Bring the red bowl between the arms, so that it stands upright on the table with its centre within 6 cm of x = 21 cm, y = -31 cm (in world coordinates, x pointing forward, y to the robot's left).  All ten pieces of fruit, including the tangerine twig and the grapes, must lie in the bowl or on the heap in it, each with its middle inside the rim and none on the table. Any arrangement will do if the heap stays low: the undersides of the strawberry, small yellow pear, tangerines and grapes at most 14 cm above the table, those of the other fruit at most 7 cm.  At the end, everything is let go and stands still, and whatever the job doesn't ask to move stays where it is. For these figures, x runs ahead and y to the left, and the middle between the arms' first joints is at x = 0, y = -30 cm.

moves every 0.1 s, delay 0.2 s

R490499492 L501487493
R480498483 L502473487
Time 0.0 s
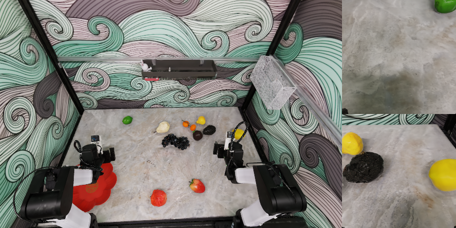C547 R575701380512541591599494490094 L411708374493555583599494512094

R482498484 L501473487
R480493481499501501500 L505479479496502505460
R479493479496502501500 L508493469489503510460
R472495471493500502500 L512497460484505515472
R471498468490500502500 L512498455483505518492
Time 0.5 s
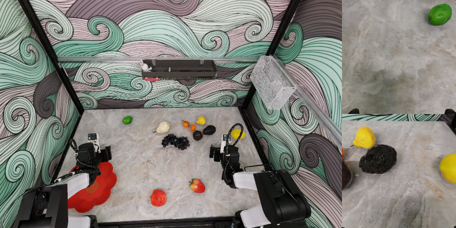C547 R568700375509542590600494493094 L412698370493553584599496511065

R475505466486500501500 L510506452481505520495
R475508465485501501500 L508509451480504521500
R475504467485501500500 L506509451481503522500
R474499469487501501500 L504507452482503523500
R475497470487501501500 L503504453483503523500
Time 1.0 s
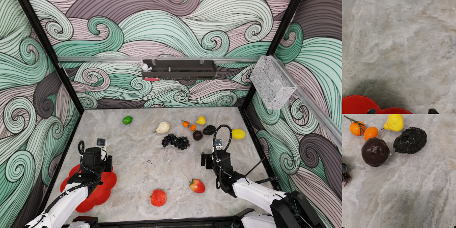C547 R553699363501552585600496502094 L421696355490565576599515500047

R476497469487502501500 L501502454484502524500
R476497469487502500500 L500501453484501524500
R476496469488502500500 L498500453485500523500
R477496469489502500500 L496498453486499523500
R477497469488501500500 L495498453487498523500
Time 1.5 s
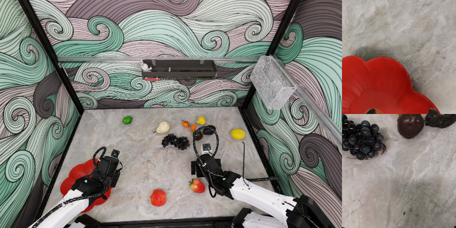C547 R538698350494565575600498509094 L429698338481575563591538482047

R477498469488501500500 L495497453487498524500
R476497470488501500500 L494496453488497524500
R475496470489501500500 L492494454489497524500
R474496470488501500500 L492492455491497523500
R473496469488500500500 L492490456491497523500
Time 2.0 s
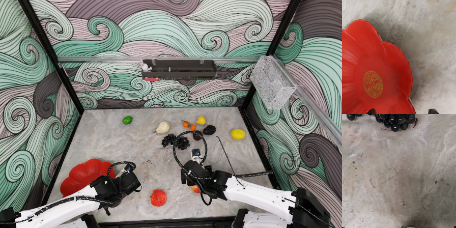C547 R525697338489576565599502515094 L437700321468580551576554464047

R472496469488499501500 L494490455490498522500
R472497468488499501500 L491490468493496517500
R472497468487499501500 L486490481496494511500
R471497468487498501500 L483490492499493507500
R471496467487498501500 L486490495500496506500
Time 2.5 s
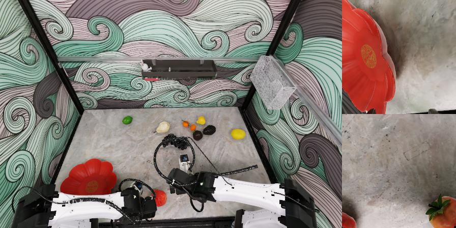C547 R512695326485584553598505519094 L441700306454577543561563452047

R482497476491499500500 L488490497500497506500
R484497478491499499500 L489490498500498506500
R486498480492499499500 L490491498500498506500
R483497480492499499500 L492494499500499505500
R489497485494499499500 L494496499500500504500
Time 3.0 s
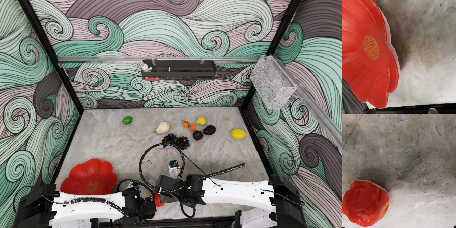C547 R502695316482589541597510522094 L439699305450576541561565455047

R491497487495499499500 L497498500
R493497488496499499500
R491497488496499499500
R494497491497499499500
R498498495
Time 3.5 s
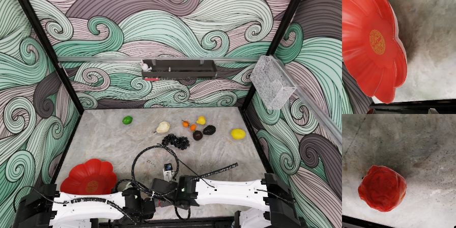C547 R496694311480592535597512523094 L437697305446574540559567455047

R501498497
R501498498
R501497498
R501497498
R501498498
